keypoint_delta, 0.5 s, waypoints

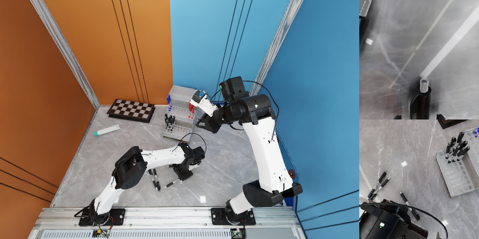R 81 481 390, -57 74 36, 56 3 83, 27. L 8 858 317, -8 100 -6, 52 -1 -85, 29. Camera 878, 0 76 65, 100 0 0

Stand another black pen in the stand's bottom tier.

R500500500498501496503501504 L502507501500500496495500504
